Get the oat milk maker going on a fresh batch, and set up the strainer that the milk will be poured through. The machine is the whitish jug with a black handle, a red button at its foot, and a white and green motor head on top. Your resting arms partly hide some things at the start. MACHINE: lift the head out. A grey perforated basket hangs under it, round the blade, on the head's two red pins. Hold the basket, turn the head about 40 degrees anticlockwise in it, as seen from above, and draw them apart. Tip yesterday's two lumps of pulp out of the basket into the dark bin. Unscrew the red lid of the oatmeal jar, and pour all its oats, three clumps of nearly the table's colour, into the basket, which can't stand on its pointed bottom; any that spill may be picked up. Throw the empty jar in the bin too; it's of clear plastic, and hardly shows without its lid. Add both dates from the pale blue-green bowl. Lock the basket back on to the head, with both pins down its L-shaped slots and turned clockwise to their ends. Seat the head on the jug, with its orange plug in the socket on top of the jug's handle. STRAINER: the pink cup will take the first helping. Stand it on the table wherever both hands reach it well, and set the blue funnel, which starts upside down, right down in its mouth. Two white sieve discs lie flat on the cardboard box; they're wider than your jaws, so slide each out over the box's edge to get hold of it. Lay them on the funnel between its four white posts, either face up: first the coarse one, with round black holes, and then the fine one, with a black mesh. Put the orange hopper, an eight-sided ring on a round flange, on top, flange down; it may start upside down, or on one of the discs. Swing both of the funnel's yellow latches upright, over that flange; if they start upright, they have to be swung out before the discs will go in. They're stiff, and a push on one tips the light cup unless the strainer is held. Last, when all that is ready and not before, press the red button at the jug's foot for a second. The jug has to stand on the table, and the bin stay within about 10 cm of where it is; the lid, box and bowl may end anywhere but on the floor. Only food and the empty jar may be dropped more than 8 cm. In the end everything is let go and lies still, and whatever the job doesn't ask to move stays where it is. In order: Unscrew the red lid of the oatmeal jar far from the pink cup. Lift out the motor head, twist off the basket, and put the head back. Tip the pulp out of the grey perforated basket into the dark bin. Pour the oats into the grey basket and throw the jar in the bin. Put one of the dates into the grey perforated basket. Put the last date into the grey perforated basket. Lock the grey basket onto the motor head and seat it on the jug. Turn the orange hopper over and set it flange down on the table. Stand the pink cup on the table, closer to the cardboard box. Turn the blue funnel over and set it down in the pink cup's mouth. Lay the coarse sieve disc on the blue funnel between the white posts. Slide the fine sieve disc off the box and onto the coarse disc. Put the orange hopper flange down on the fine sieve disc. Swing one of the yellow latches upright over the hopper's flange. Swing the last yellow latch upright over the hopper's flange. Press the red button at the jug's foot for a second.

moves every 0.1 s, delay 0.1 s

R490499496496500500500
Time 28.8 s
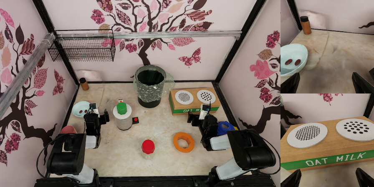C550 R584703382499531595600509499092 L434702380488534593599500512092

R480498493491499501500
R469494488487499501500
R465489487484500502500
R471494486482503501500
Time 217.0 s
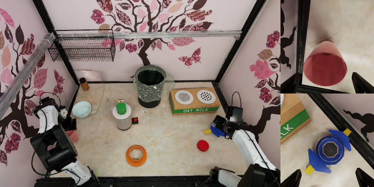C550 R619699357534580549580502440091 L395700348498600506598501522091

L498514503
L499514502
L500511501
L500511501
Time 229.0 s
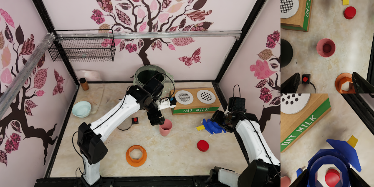C550 R606691360505588546581524446065 L524668352547588511515504401091

R454467498503493520490 L488452493510508478500
R453465498503493521490 L487452492510508478500
R452464497502493521490 L487452492510508478500
R454465497502493521490 L487455491510508479500
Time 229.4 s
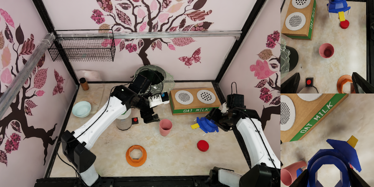C550 R595684359487588545579537451065 L518657351562577513511507401091

R448461496501492524490 L484450488511508476500
R443459494500491527490 L480446485512509474500
R436455492499490529490 L477442483514510471500
R434454492498489531490 L476437481515511470500
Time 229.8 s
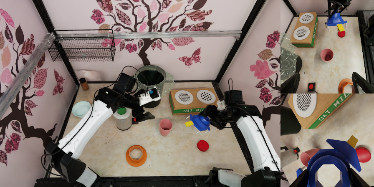C550 R581675357467584543574551456065 L510647348576563514509511401091

R434454490496489532490 L477438479516513470500
R436453490496489532490 L477438478516513471500
R441453490496489530490 L481449479514512476500
R446454490496490529490 L486458480512511480500
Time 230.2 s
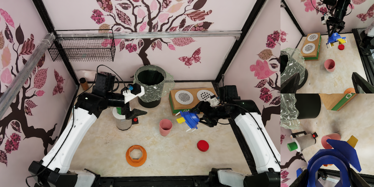C550 R564664355443574536563567461065 L501633345591540515508520402091

R454458492497491525490 L491467482510510485500
R456458492497491525490 L494477486507507489500
R456455493497490525490 L496484489505505493500
R459454495499490524490 L498488490504503495500
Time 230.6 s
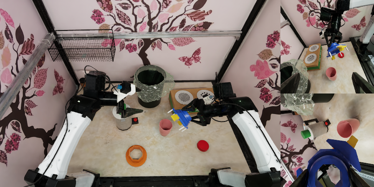C550 R552657352428564527552576460065 L498626343596527511504526403091

R458451495499489525490 L497490492504502496500
R458449494499488525490 L497491493504501497500
R462451494500488524490 L497492493503501497500
R465451494500488523490 L497492494503500498500
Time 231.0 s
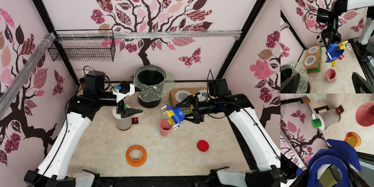C550 R542649351416552519542582460065 L498625342596525509503527404091

R469453494500489522490 L498495497
R472454494500489520490
R475457494501490519490 L500502501
R480461494502491516490 L500502502
